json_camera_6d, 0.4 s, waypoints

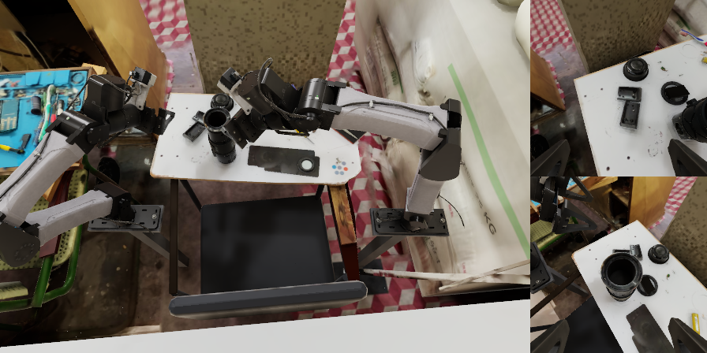R -64 -139 764, -60 -12 79, 60 -72 34, 90. L -292 -182 879, 36 -35 87, 89 40 -21, 91. Camera 908, -2 -43 -90
{"right": {"position": [-0.064, -0.139, 0.764], "rotation": [-0.532, -0.680, -0.505, 0.602, -0.722, 0.340], "gripper": 0.090}, "left": {"position": [-0.292, -0.182, 0.879], "rotation": [0.274, -0.849, -0.451, 0.894, 0.398, -0.207], "gripper": 0.091}}

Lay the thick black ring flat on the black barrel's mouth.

{"right": {"position": [-0.043, -0.125, 0.764], "rotation": [-0.564, -0.677, -0.474, 0.604, -0.729, 0.322], "gripper": 0.090}, "left": {"position": [-0.292, -0.182, 0.879], "rotation": [0.275, -0.850, -0.450, 0.894, 0.398, -0.207], "gripper": 0.092}}
